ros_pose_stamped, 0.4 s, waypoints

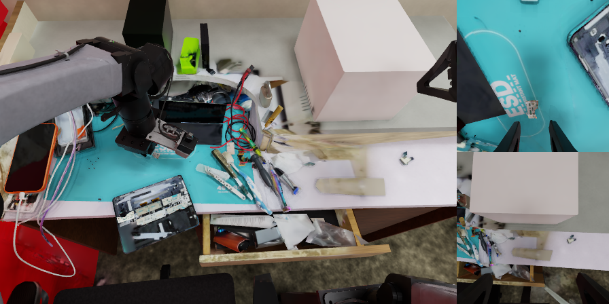R 277 -352 309, 48 1 -88, 0 -100 -1, 92. L 359 120 34, -3 2 -100, -92 38 3, 33. Camera 62 -5 553, 47 -9 -88, -10 -99 5
right_pose: {position: {x: 0.2765, y: -0.3521, z: 0.3093}, orientation: {x: -0.968, y: 0.001, z: -0.249, w: 0.003}}
right_gripper: {position: 0.0920}
left_pose: {position: {x: 0.3585, y: 0.1198, z: 0.0345}, orientation: {x: 0.556, y: -0.831, z: -0.016, w: 0.005}}
left_gripper: {position: 0.0333}

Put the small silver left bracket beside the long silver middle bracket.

right_pose: {position: {x: 0.2765, y: -0.3520, z: 0.3095}, orientation: {x: -0.968, y: 0.002, z: -0.249, w: 0.003}}
left_pose: {position: {x: 0.3591, y: 0.1188, z: 0.0120}, orientation: {x: 0.568, y: -0.823, z: -0.009, w: 0.004}}
left_gripper: {position: 0.0335}
